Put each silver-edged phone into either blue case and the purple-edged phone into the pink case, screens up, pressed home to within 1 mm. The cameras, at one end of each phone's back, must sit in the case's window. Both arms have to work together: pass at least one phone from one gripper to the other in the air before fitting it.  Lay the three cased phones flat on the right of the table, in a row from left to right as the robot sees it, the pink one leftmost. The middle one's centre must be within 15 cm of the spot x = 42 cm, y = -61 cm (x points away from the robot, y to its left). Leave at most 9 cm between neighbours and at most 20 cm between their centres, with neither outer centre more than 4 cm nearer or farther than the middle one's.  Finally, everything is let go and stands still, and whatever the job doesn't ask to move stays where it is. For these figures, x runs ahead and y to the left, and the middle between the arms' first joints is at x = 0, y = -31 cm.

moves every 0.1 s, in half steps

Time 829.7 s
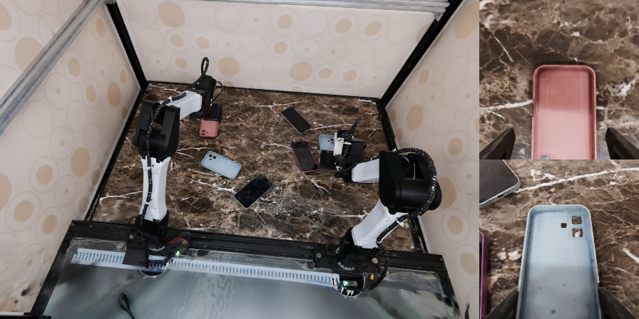C557 R594711389503568574600502494074 L468704434501588548600500496085

R508500499504506498490
R508498499502506498490
R506498499
hold
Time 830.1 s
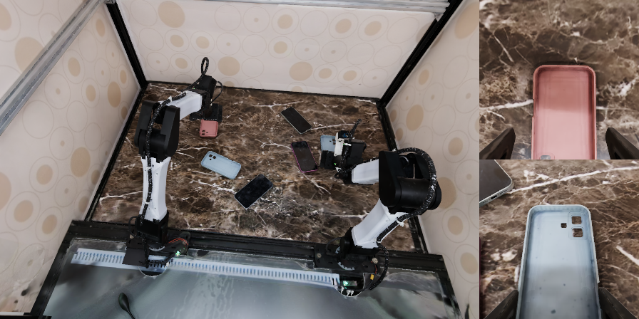C557 R595712389506567574600501491074 L468704434501588548600500496085

hold
hold
hold
hold
R500498500500500500522 L506518495500498500510
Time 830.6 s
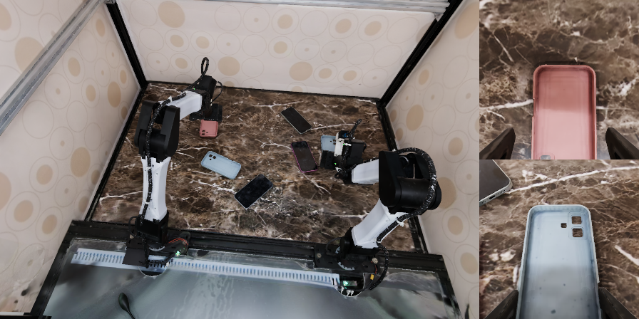C557 R595712389506567574600501490076 L468704434501588548600500496087

R500500500500500500522 L509536493500498498510
R500500500500500500517 L509544493500498498506
L508544499
R500476500 L507530505
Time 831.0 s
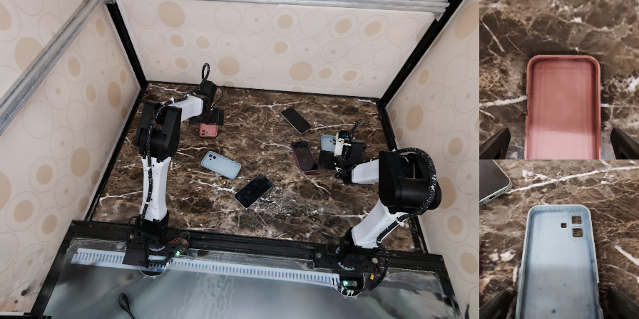C557 R595712389506567574600501490094 L468709432502588548600500497094

R500454500 L505522506
R500430500 L504514504
R501414506 L504512502
R501414506 L502512500
